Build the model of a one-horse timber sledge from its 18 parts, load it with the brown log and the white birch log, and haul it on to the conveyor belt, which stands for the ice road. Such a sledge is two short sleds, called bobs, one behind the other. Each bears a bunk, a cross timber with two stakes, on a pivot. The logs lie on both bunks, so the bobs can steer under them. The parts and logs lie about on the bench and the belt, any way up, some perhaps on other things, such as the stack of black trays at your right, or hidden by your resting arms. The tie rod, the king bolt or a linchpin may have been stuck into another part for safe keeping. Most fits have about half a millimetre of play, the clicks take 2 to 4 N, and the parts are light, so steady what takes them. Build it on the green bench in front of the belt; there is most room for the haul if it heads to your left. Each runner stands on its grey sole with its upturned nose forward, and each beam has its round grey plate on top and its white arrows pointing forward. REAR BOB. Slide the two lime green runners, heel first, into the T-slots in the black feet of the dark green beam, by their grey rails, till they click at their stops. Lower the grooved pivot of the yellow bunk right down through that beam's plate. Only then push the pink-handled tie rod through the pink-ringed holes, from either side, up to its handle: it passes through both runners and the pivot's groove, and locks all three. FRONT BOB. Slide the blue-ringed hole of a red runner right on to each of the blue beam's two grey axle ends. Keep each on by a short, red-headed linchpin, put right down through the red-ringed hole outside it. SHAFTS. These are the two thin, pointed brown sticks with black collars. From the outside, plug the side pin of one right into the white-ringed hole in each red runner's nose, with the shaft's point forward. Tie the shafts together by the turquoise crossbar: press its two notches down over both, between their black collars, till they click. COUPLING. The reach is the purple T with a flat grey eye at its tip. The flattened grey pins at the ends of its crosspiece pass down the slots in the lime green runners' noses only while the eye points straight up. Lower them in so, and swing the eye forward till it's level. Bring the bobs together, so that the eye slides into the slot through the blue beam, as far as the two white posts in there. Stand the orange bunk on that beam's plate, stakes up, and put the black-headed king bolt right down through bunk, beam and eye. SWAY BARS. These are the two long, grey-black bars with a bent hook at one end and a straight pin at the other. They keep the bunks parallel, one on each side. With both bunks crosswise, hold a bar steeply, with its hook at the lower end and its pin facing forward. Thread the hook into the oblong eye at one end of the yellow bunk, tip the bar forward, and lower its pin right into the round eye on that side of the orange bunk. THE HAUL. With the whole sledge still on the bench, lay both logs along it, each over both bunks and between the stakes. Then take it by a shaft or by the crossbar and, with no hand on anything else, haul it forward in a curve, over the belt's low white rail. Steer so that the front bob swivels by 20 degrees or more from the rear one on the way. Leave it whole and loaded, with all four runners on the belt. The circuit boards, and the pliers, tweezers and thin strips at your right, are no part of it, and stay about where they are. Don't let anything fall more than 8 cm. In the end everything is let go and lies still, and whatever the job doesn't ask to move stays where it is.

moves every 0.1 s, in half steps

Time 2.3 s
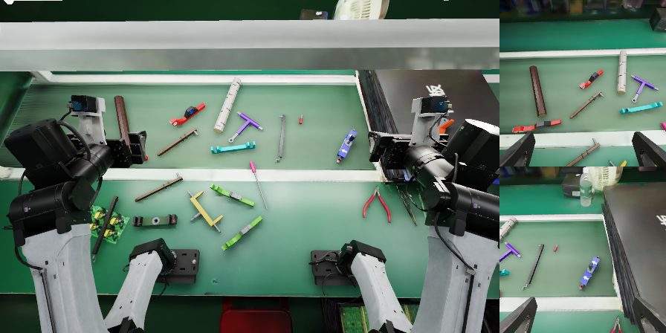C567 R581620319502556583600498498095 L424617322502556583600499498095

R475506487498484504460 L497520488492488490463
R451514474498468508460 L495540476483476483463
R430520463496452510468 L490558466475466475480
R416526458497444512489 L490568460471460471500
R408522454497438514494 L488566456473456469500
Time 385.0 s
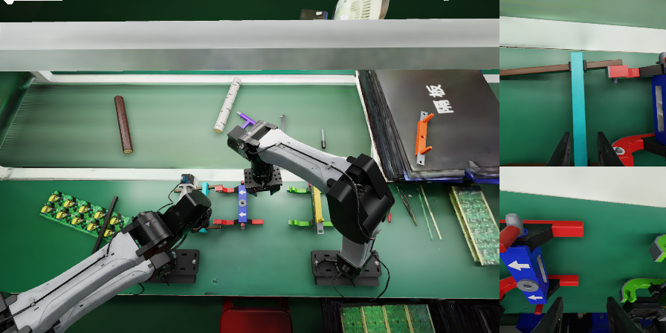C567 R508674297508596475599495513044 L460678291513588545599485501027

L500494504
hold
hold
hold
R494498494504492504500 L501494530502508500514
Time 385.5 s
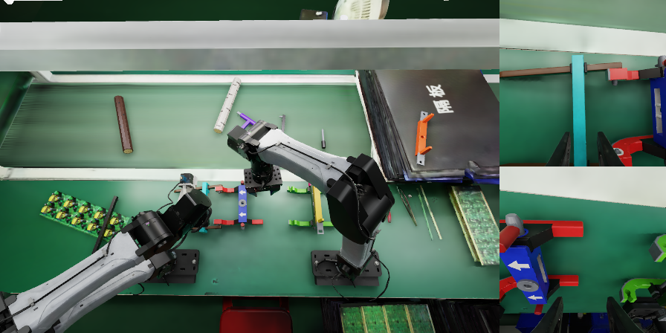C567 R508674297508597475599495513044 L460678292512588546599486502030

R486494491506484508500 L503488558504514500514
R481492487511476512500 L508482584506520500508
R485490485509476512500 L521480571508526496500
R485486483511474514500 L531476575512536493500
R483482485513472515500 L532472581514540493500
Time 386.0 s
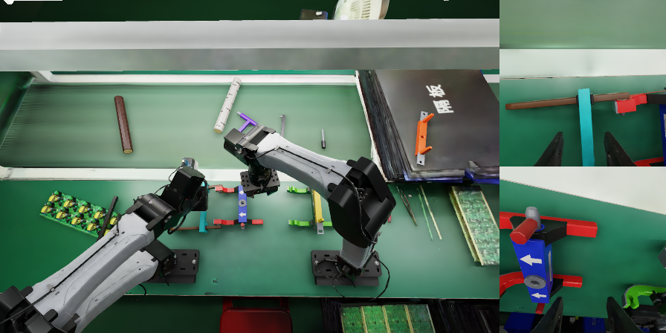C567 R506674296505598479597500523044 L458677304511589544599490497041

R481480483515470517500 L530466595516542493500
R483482485513474515500 L532468581516538493500
R483484485515472515500 L530470579516536493500
R481484487515472517500 L524470583516532495500
R479484483515468519500 L518470595516530495500
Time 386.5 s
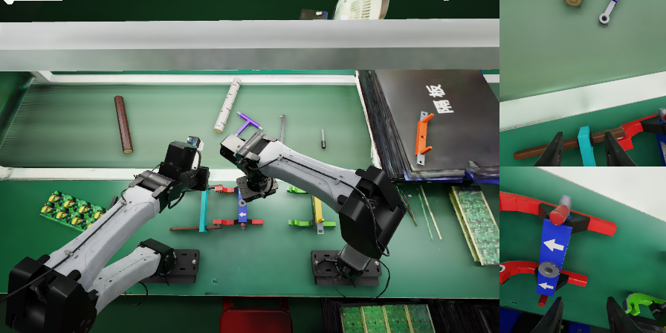C567 R503673294500599486593505538044 L460674319517588545598491482041

R481484487513474515500 L515474577514526495500
R479482487515472517500 L521478575514526495500
R477484487515470517500 L526480579514526495500
R477482483517468519500 L528482595514526495500
R479482487515474517500 L521484575514520493500
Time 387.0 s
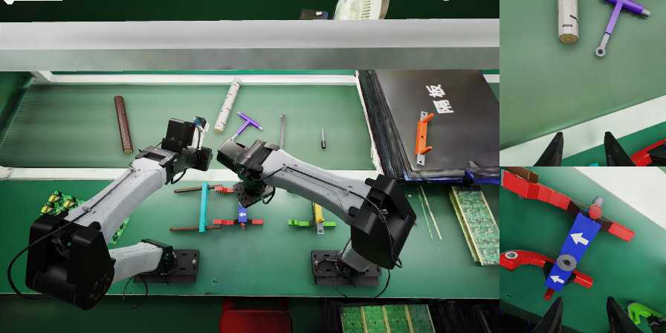C567 R499671292494599492585510552044 L462672334520586546596493471041

R479484489515472517500 L531488573514522493500
R477484489515470517500 L541494572514524495500
R473486485515468519500 L552498588514526495500
R477486487513474517500 L543498568512522495500
R475486487515472519500 L549500560512524495500
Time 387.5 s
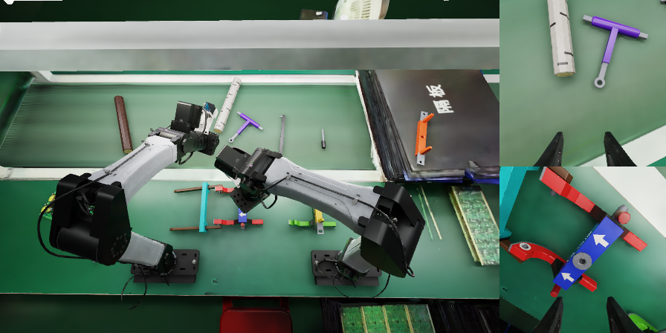C567 R496670291488599496576512563044 L466673347523585547593495464041

R475486485515470521500 L561506557512526495500
R471486481517466523500 L575516567512530495500
R475486485513474519500 L560514549510524496500
R471486487513474519500 L558514545510524496500
R471490485515472521500 L560512549510526496500
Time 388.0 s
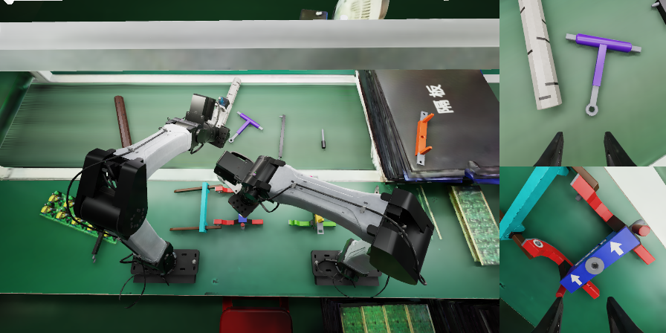C567 R493670289480598500565513575044 L475678357527585546588497453041

R469490481515468523500 L575516563510528496500
R473488483513474521500 L560516545508524494500
R469486487513472521500 L558516543508522494500
R467490485515470523500 L560514547508522494500
R467492481515468523500 L571516563510522494500
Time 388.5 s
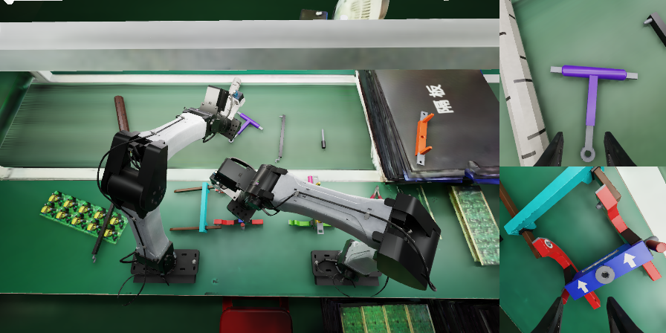C567 R490671287473596504552511585044 L485682368531583546583500444041

R469490481513472521500 L560516545508520494500
R463488480515466527500 L539512522504516494500
R457492476517460531500 L520502507504512494500
R455496470519452533500 L516496505504510494500
R447494470522450537500 L514498503502510494500
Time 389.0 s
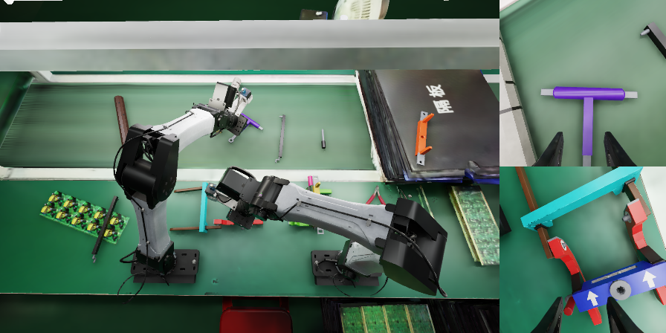C567 R487674284464593504533508594044 L490684372533583545581501441041

R453488480517462531500 L514498503502510492500
R453484480517464531500 L514500501502508492500
R455480482517464531500 L510504500502506494500
R459484478515464531500 L506504502
R467482481511472526500 L502504500
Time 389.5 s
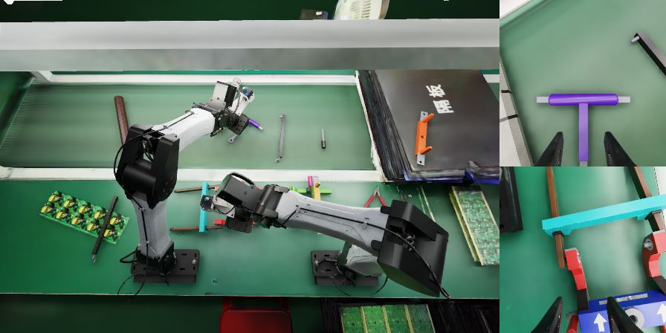C567 R482677282454589504514503599044 L492683372537581545578499438041

R469482481511474524500 L500506498
R469482479509476524500 L498506496
R473490475509474522500 L496508496
R475490475509474522500 L496508496
R475488479507478520500 L498506496
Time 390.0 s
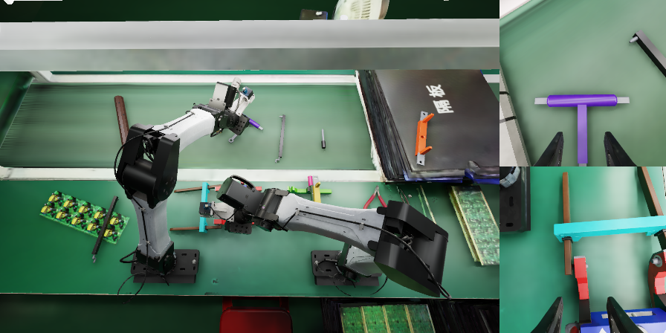C567 R479678281449586502503499600044 L492683372538581545578499438041

R479486481505482518500 L498504498
R481484485505486516500
R485486485503490514500
R487486485501492512500
R487486485501492512500
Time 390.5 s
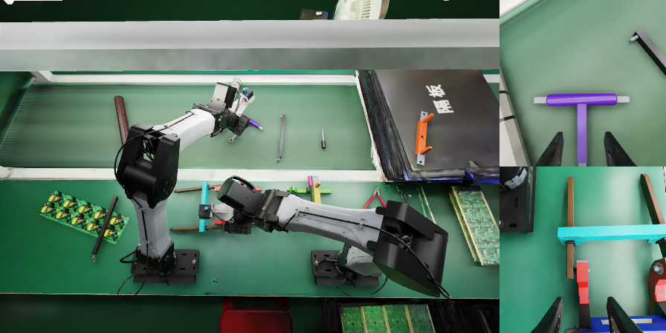C567 R478678281446584502500498600044 L492683372537581545578499438041

R487486485501492512500
R489486488500494510500
R492484494500496508500
R494488498
R498496498
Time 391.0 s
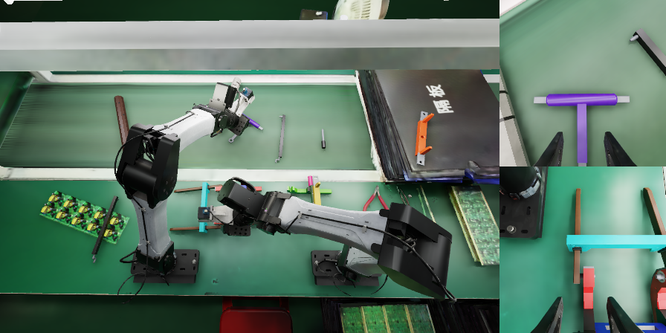C567 R476676279442582500497498600044 L492683372537581545578499438041

hold
hold
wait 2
R490516502502500500500 L502514508502500500491
R482526505504502502500 L507524516502500500491
R478532507 L509528518504500500494
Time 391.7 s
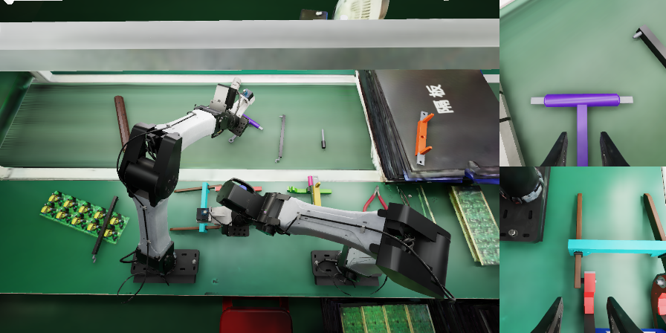C567 R475676278441580500495497600044 L492687372537582544578498438033

R484540507 L509522518
R488538507 L509508522506498498500
R492534506 L509500522508498498500
R494532506500504496500 L509500520506498498500
R494532506500504496500 L509500518506500498500
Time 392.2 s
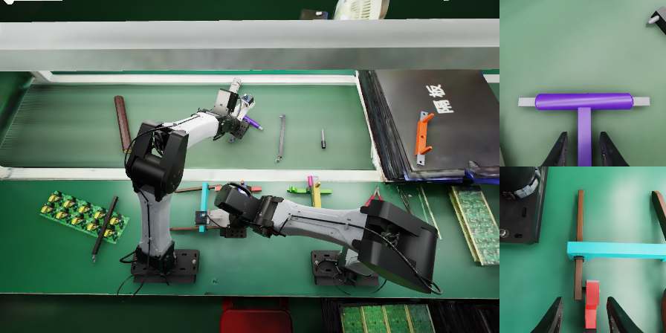C567 R473681278440580500495496600044 L492693373536583544578499438032

R496526506500504496500 L509492518506500496500
R498526506500504494500 L511492518506500496500
R500528504498504494500 L511492518506500498500
R502528504498504494500 L511494518
R502524504500504494500 L509494514
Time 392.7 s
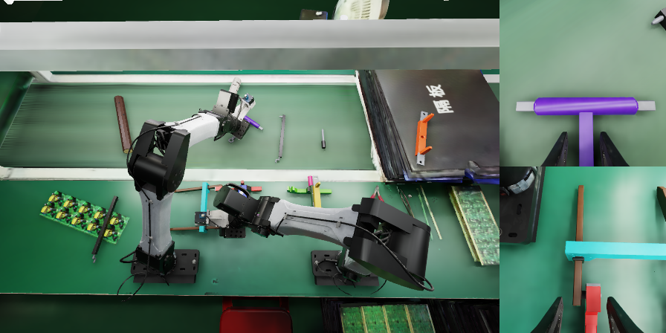C567 R472683278441581500494496600044 L493694374536582545578499438032

R502520504500504494500 L509494512
R502518504500504494500 L506494510
R502518506500504494500 L506494510
R502518506500504496500 L506494510
R502514506 L506494508
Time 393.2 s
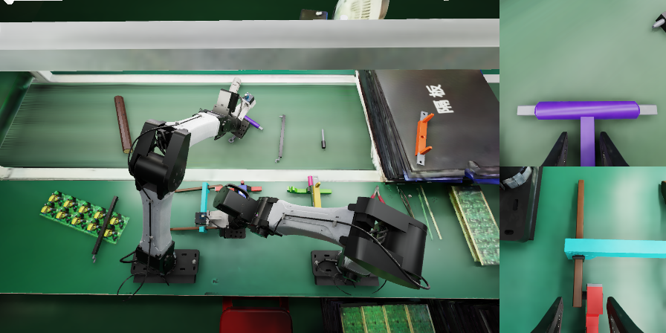C567 R473685278442582500495497600044 L493694375537581545578499438032

R500506504 L504494504
R500502504 L504494502
R502502502 L504494500
L504494500
L502494502
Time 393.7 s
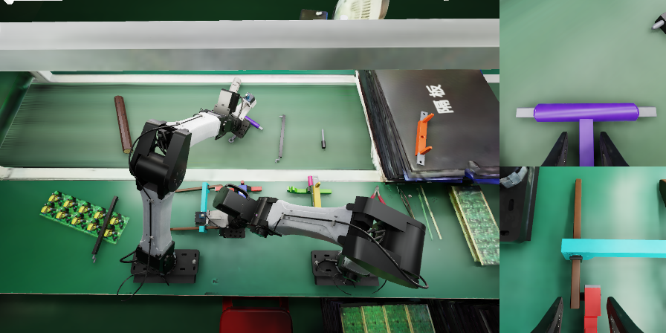C567 R472685279442582501496496600044 L494694375537581545578500438032

L500494502
L500496502
L498496500
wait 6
R500500500500500500476 L498498500500500498468
R500500500500500500476 L500498500500500498468
R500500500500500500486 L502498500500500498487
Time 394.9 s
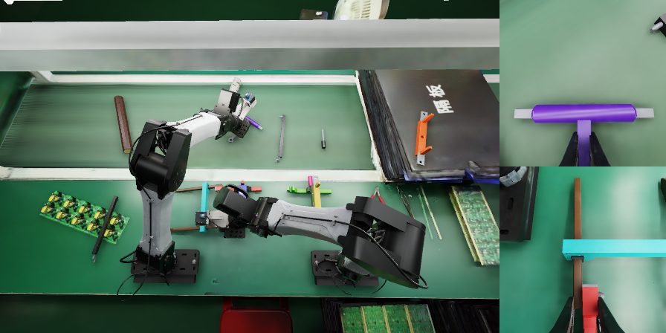C567 R473686279443582501496496600023 L494693375537581545578499438011

L502498500500500498489
L502498500500500500489
L502498500500500500489
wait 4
R506506496498500496518 L498504494498500500490
R514510493496500492518 L495508488494500502490
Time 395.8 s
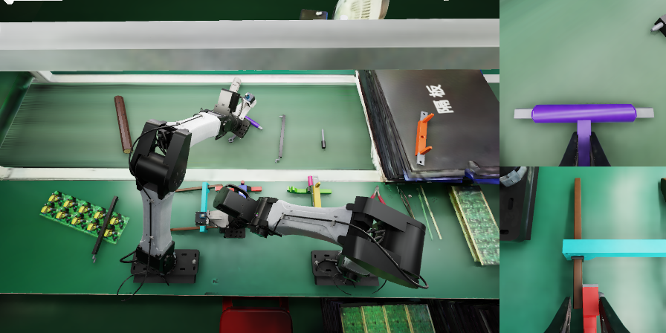C567 R473686279443582500496497600034 L494693375537581545579499438012

R522490495496500492511 L498478494498500500490
R528468497496500492500 L500448500500500500490
R522456497498500496500 L500450500
R510446502500500504500 L502452504
R498448504502500506500 L502464504
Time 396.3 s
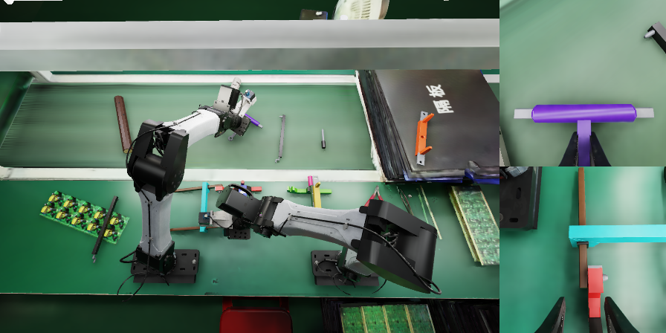C567 R477683277446584499496498600039 L494690375536582545579499438012

R494454506502498506500 L500478500
R492456506502498508500 L500480500
R492454508502498508500 L500480502
R492452506502498510500 L502480504
R490456506502498508500 L502482504
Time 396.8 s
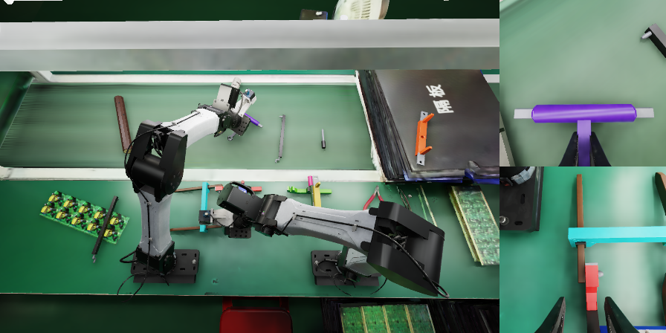C567 R477680278446584500497498600039 L494688375536582545579499438012

R490462504502498508500 L502488504
R490466504502498508500 L500496502
R490470504502498506500
R490470504502498506500
R490470504502498506500
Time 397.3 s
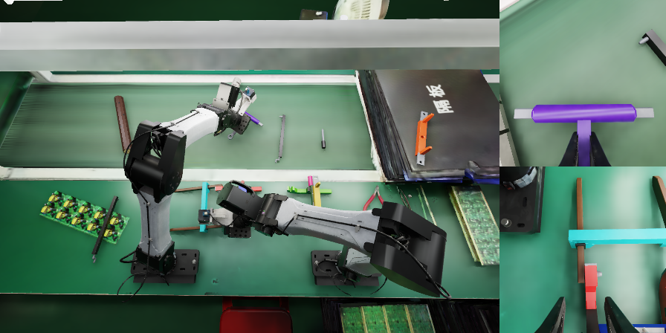C567 R477678278445584500497498600039 L494687375537581545579499438012

R492472502502498506500
R496482502
R498494500
hold
hold
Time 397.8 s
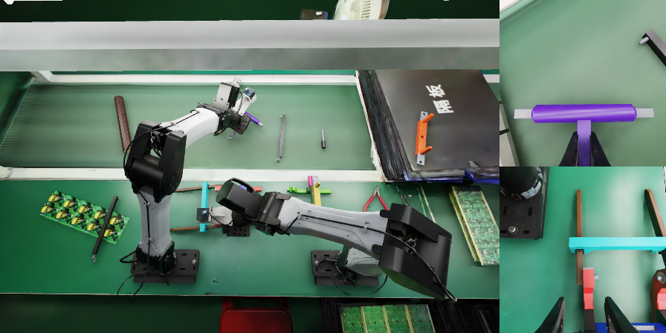C567 R476675278443582500496497600039 L494687375537581545579499438012

hold
R503486516509508512491 L495490482488490497490
R506468534519516523491 L492478464476480491490
R508452550528522535494 L488466448465472490490
R507444558532528539500 L487456443461468486490
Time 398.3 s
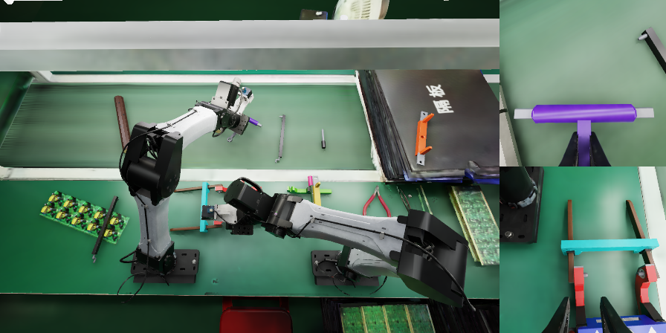C567 R478670282435576509502489599031 L492684371535585540584491446012

R503442564532530543500 L485456439459466486490
R503440566532532543500 L483464433455464486490
R505438566532532545500 L481472429451464486490
R505432566532532545500 L483474427449464486490
R507428564532532547500 L485472425449464486490
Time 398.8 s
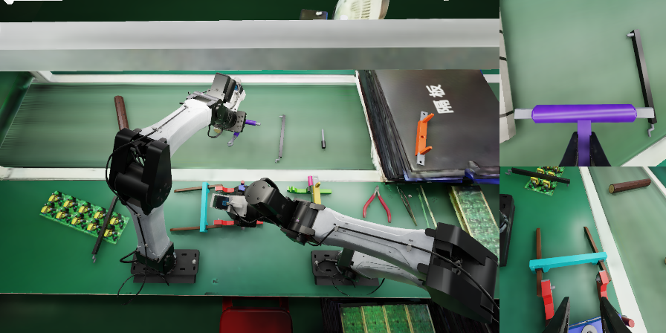C567 R479662291423557529518475595031 L491676362535589529591475466012

R509424566534532549500 L483470425449462486490
R513420563534532549500 L481468425449462488490
R515416563534532551500 L479466425449462488490
R519412561534534553500 L479468425449462488490
R523410559534534553500 L478468421447462486490
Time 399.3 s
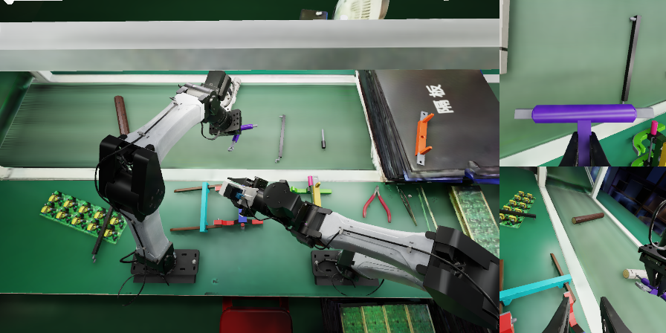C567 R481649302419527552542465584031 L488667350539591512592461498012

R526412555532532553500 L480468421447462486490
R528418555532532551500 L480466421445460486490
R528448551526530541500 L483464423445460486490
R526474547519528531500 L482462421445462486490
R523484531513520521500 L484462421445462486490
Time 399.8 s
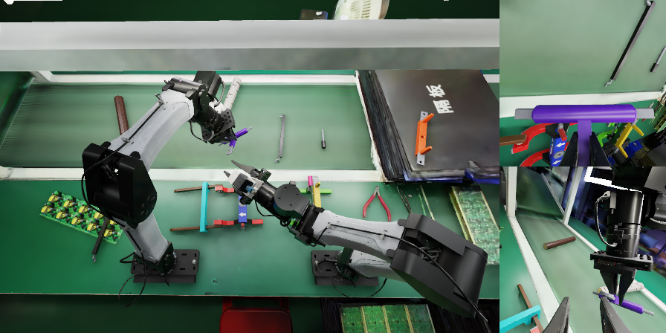C567 R483642311425502566561464571031 L486660339545589498585457530012

R521484519511514516500 L484462421447462486490
R518482507509510514500 L489474438458472490490
R516490505504508510500 L489478440460474492490
R514502503502508506500 L489486442460478492490
R514508503500506504500 L490488444460478492490
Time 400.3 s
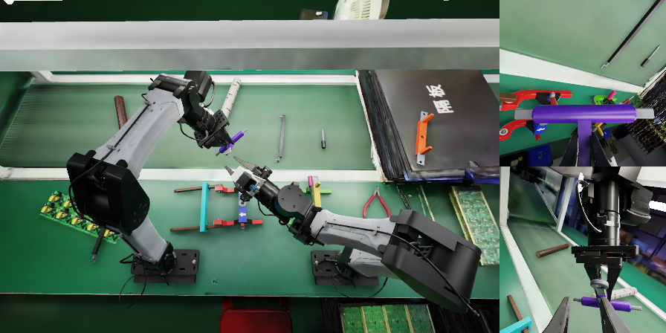C567 R484639313427495568565465567031 L484652331553585490575459551012

R510508504 L490492450466482494490
R506504502 L490496452468484495490
R502498502 L490500454470488497490
L488500456472488497490
L488500458474488497490
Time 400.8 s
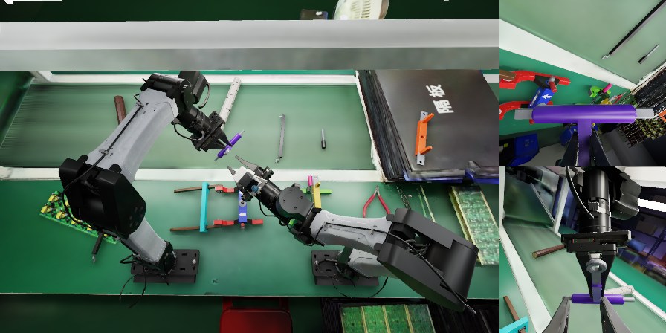C567 R486639313428493569567465566031 L483649327556582487569462561012

L488500458474488497490
L490498460474488497490
L492504464476492497490
L493508468478494499490
L493512472480496499490
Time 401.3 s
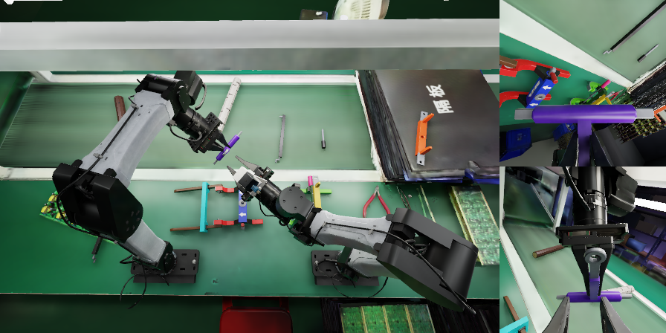C567 R486639313428494569567465566031 L483647325558580486566464566012

L493512474482498501490
L493512476484498501490
L495512476484498501490
L495512480486498501490
L497506486490498500490
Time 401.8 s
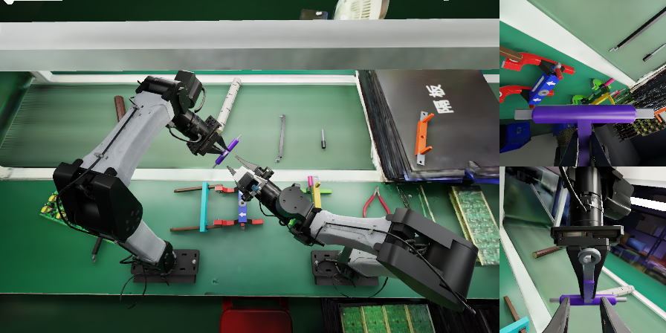C567 R486639313428494569567466566031 L482648322558579482565468569012

L498504492
L500502496
hold
hold
hold
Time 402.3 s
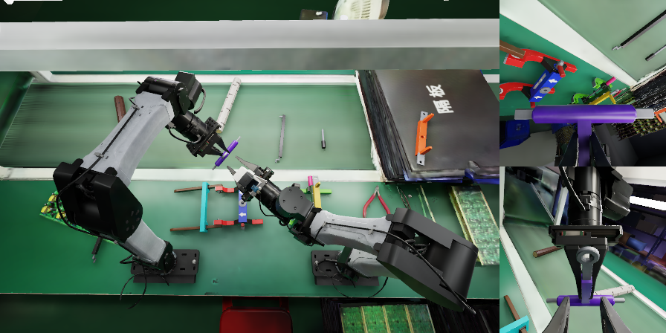C567 R485639313428494569567465566031 L482649321558579480565469570012

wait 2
R488498509
R481498515
R475494519500498500500
R475480521
R479474519
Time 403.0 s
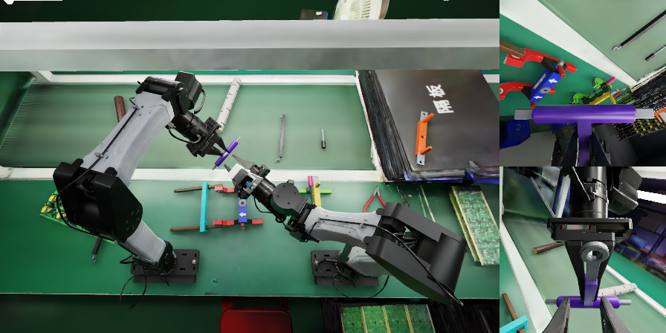C567 R483641315428497569566465567031 L482649321558579480565469570012

R481478517
R483482517
R485482515
R485480515
R485480513
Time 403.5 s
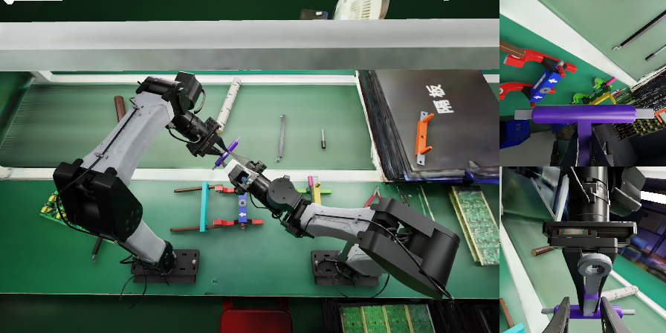C567 R481641318428497569565465567031 L482649321558579480565469570012

R488480511
R492482508
R494482506
R494482506
R494482504
R494482504
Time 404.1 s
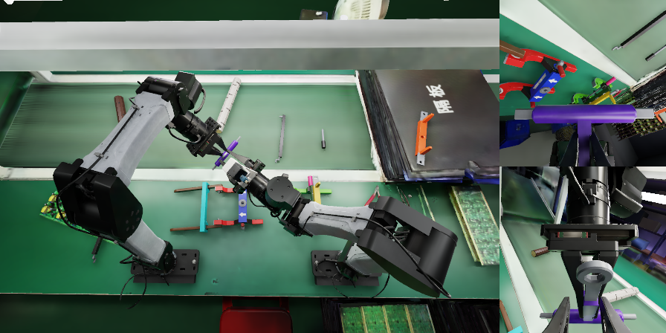C567 R480640318428496569566465567031 L482649321558579480565469570012

R494484504
R496490502
R498496502
hold
hold
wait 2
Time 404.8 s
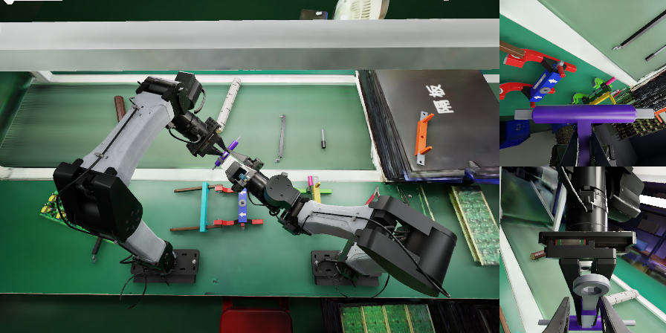C567 R479639319428495569566465567031 L482649321558579480565469570012

R500498500500502500470
R500498500500502500470
R500498498500500500489
R498498498500500500490
R498498498500500500490
R500498498500500500490
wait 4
L498500496498502500514
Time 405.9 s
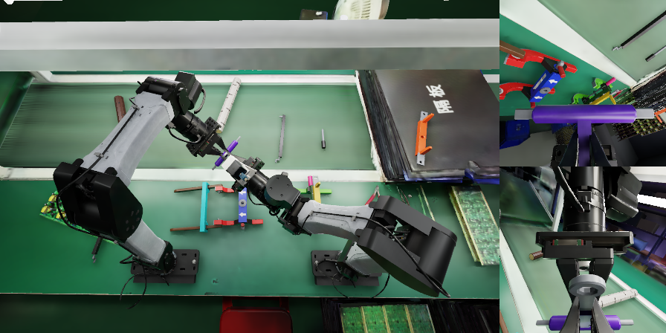C567 R479639319428495570567466566011 L482649321558579480565469570012

L495500488496504500513
L488488493496504500511
R500494500 L480476495
R500492500 L474466505498500500500
R500492498 L473462515500498500500
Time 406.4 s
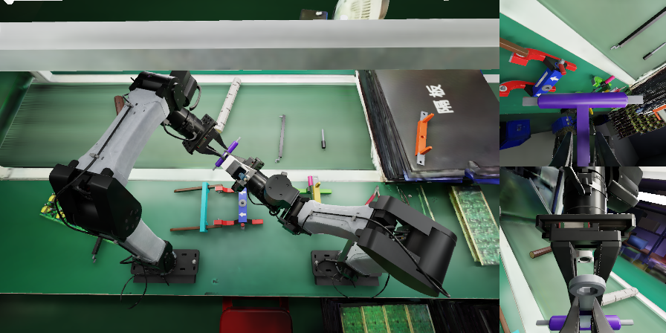C567 R479640319428497570566465566012 L480645322559579482565468569023

R502492500 L480476509
R502494500 L488490501
R500494498 L494500494494502500500
R500494500 L494502496
R500494500 L496502498
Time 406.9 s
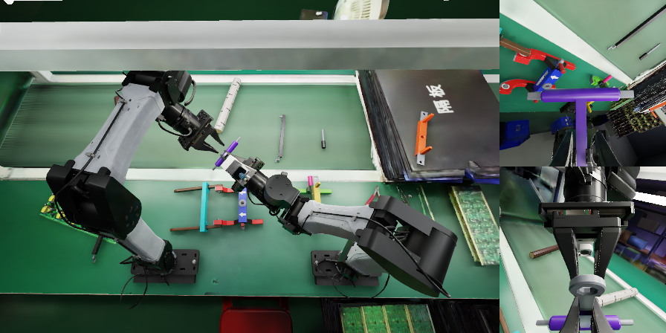C567 R479639319428496570566465566012 L478643323559579482564468570023

R500496500
hold
hold
hold
hold
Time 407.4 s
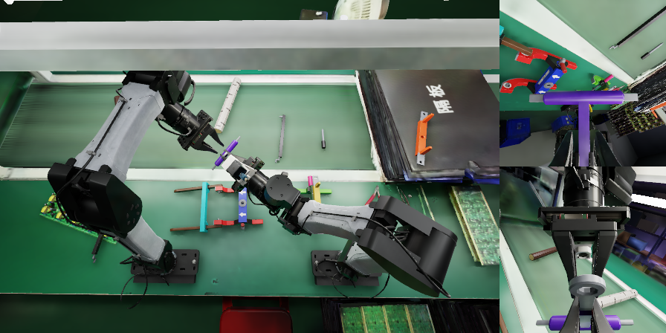C567 R479639319428495570567466566012 L478643323559579481565469570023

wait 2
R520512489496492496490 L486526501502500502500
R539522478490482492490 L472554501
R555534466483474489490 L460578502504502504500
R541542472483480489490 L468558505508502504500
R535556466477476485490 L472556503518504507500
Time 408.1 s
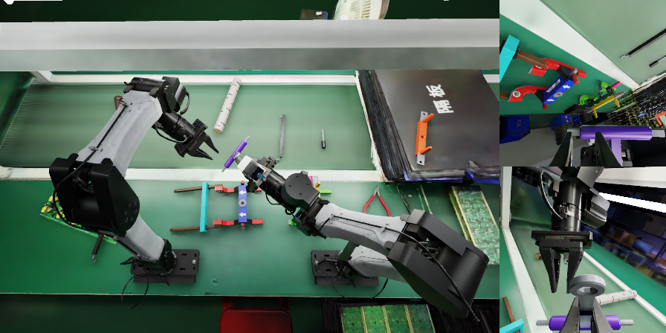C567 R487636317423495564561466571012 L473652322559578479564471571023

R536572462473472481490 L470564497527506513500
R552576456471468479490 L462580490529506517500
R538562464475474483490 L468554501529504515500
R536568456473470481490 L468552505535504518500
R542576450469466479490 L466560502539506522500
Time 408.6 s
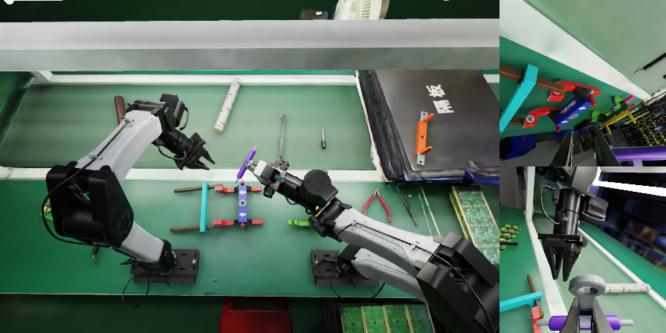C567 R495641312415505552548469582012 L468665318553583485567469567023

R554582446469466477490 L464568492539506524500
R559582441467464477490 L458558498543506526500
R559586431465458478490 L454548508547504526500
R555586433465460478490 L456536512545504526500
R553588422463456480490 L451510518543504526500
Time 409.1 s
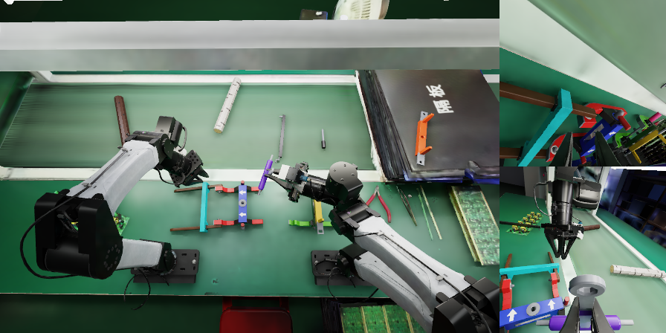C567 R509647307409517538533475591012 L461676313542591499573467559023

R552588412463454480490 L445486522543504528500
R552580412463456484490 L443476519541504528500
R543558422469462489490 L445456516535504526500
R535536434476466495490 L445442516531502525500
R531526443478472497490 L445430518527502525500
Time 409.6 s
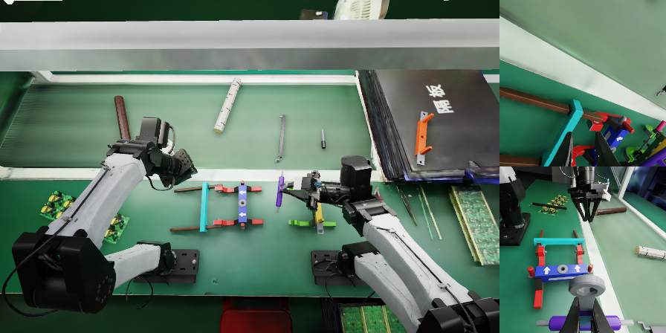C567 R519656299407529520515482597012 L452669316532593516578464551023

R522520449480478499490 L457442516521502521500
R518518449480480501490 L458438512521504519500
R518516451480482501490 L458438510519502519500
R520512461480486501490 L456432512519502519500
R516508461482488503490 L462432512519502517500
